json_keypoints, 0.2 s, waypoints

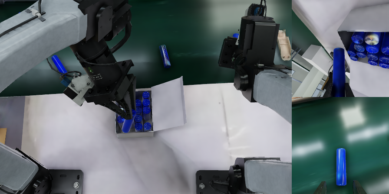R 338 -248 40, 68 -13 -72, -19 -98 0, 37. L 139 18 136, -52 -39 -76, 85 -30 -43, 17. Camera -21 -26 685, 33 2 -94, 1 -100 -2
{"right": {"points": [256.3, -232.5, 126.3, 343.6, -220.3, 40.1, 332.7, -276.1, 39.9]}, "left": {"points": [201.2, 65.3, 227.0, 154.3, 12.5, 128.2, 123.0, 23.4, 144.1]}}

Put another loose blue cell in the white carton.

{"right": {"points": [258.8, -234.9, 109.9, 345.9, -221.9, 23.4, 334.7, -279.0, 23.1]}, "left": {"points": [202.9, 63.6, 223.3, 150.3, 13.1, 127.4, 131.4, 19.6, 136.8]}}
